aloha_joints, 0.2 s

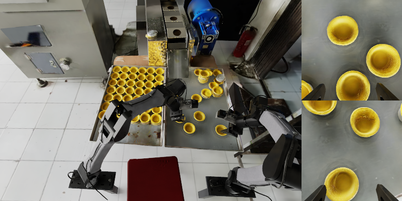R joints -19 83 53 -50 -29 -92, 279 -327 63, 28 43 -86, 94 -29 16, 76. L joints -46 132 115 -46 21 41, 335 -116 61, 1 -54 -84, -100 4 -4, 76. Camera -101 30 814, 57 4 -82, 5 -100 -1
[-0.812, 2.309, 2.006, -0.806, 0.373, 0.710, 0.82, -0.331, 1.455, 0.918, -0.875, -0.505, -1.603, 0.83]

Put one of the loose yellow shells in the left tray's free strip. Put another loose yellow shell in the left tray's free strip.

[-0.806, 2.361, 2.004, -0.805, 0.372, 0.716, 0.82, -0.330, 1.552, 0.896, -0.862, -0.500, -1.602, 0.83]
